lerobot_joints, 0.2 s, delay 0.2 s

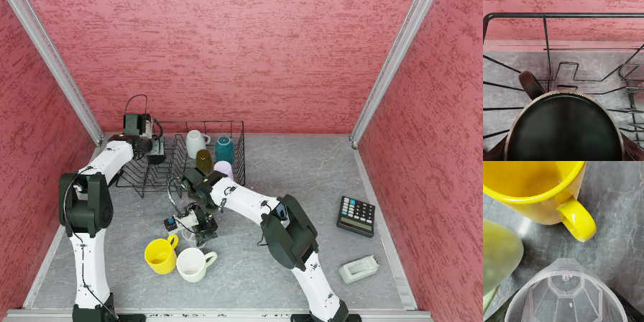R joints 49 125 104 -60 -23 -66, 254 84 68, -21 37 -91, 89 45 -3, 81. L joints -3 129 108 -27 -1 -3, 599 282 102, 66 0 -75, 1 -100 0, 79. Camera -107 -58 879, 63 -1 -78, 0 -100 1
{"right_j1.pos": 48.7, "right_j2.pos": 125.0, "right_j3.pos": 104.2, "right_j4.pos": -59.7, "right_j5.pos": -23.4, "right_j6.pos": -65.9, "right_grip.pos": 81, "left_j1.pos": -2.9, "left_j2.pos": 129.1, "left_j3.pos": 108.3, "left_j4.pos": -27.2, "left_j5.pos": -1.5, "left_j6.pos": -2.8, "left_grip.pos": 79}

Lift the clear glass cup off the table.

{"right_j1.pos": 48.7, "right_j2.pos": 125.0, "right_j3.pos": 104.2, "right_j4.pos": -59.8, "right_j5.pos": -23.4, "right_j6.pos": -65.9, "right_grip.pos": 39, "left_j1.pos": -3.0, "left_j2.pos": 129.8, "left_j3.pos": 108.6, "left_j4.pos": -27.4, "left_j5.pos": -1.8, "left_j6.pos": -2.6, "left_grip.pos": 95}
